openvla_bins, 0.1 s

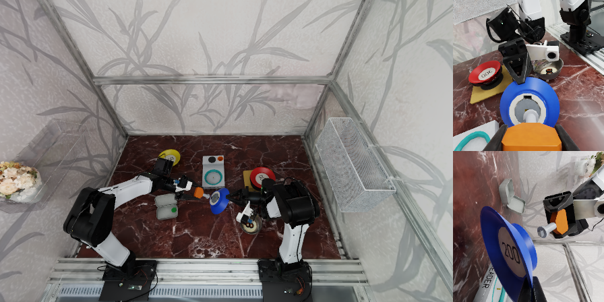R 10 206 864, -99 -2 12, -8 -65 -75, 3. L -121 181 830, 94 31 13, -24 88 -41, 44. Camera 905, -1 -63 -78

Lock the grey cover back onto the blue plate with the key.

127 124 127 113 130 130 0 117 127 126 133 114 128 0
